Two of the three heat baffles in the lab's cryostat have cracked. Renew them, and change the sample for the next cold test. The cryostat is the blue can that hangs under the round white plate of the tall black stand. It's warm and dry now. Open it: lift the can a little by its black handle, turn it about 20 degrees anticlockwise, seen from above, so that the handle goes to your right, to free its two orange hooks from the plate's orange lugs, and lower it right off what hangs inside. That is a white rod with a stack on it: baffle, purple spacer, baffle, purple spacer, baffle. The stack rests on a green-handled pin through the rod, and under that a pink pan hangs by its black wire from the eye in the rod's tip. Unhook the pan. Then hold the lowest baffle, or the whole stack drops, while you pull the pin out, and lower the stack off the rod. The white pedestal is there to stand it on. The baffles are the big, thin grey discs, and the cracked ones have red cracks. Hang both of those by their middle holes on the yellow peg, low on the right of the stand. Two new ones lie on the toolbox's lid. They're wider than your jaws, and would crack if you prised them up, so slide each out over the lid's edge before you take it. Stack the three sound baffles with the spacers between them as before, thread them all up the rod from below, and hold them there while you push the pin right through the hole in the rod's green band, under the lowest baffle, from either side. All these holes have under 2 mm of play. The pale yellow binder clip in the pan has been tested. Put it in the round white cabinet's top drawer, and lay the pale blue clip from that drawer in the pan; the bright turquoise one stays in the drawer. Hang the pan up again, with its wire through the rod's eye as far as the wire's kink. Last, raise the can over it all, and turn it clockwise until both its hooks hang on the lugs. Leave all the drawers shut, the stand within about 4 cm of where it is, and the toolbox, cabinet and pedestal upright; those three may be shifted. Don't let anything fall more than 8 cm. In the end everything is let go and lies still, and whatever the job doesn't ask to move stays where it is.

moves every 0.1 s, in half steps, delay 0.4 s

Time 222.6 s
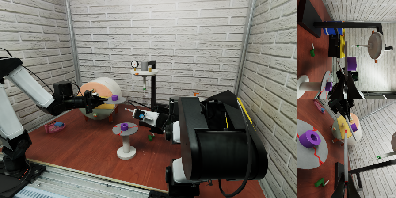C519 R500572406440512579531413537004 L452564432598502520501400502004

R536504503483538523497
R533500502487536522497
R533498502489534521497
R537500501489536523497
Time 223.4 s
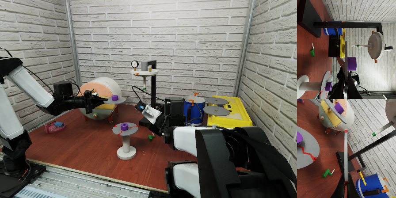C519 R506572405464517592558427536004 L452564432598502520501400502004

R541494500496540526497
R539492498498538525497
R539490498500536525497
R539488498503538526497
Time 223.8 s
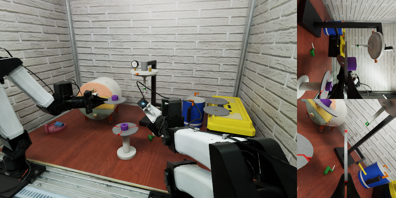C519 R509572405476518595571436530004 L452564432598502520501400502004

R538488496503538528497
R536490497504536530497
R538490496503536528497
R538490496505538530497
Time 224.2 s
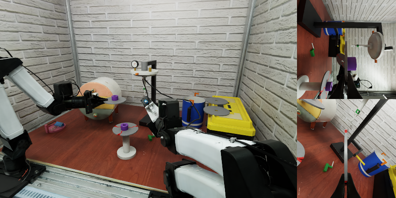C519 R513574404489520597581445520004 L452564432598502520501400502004

R536492497505538530497
R534492497505538530497
R535490499507536527497
R535486499509538529497
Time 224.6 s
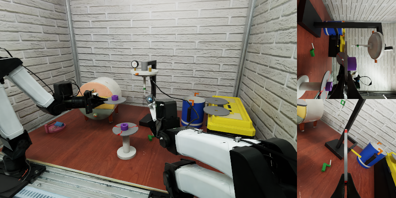C519 R517574404502520598590456508004 L452564432598502520501400502004

R535484499510538531497
R533480502512538530497
R532474504514536530497
R529468507516538531497
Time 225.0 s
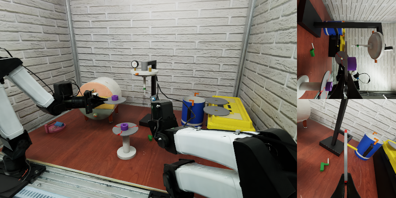C519 R520577403514523596594467494004 L452564432598502520501400502004

R527464510521538532497
R520462515520534530497
R517464518520528528497
R513460534519520526497
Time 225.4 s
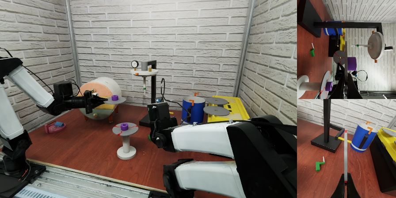C519 R524580402526527593595476480004 L452564432598502520501400502004

R512460548519516526497
R515464560519512524497
R511466567517504525497
R509470566516500521497
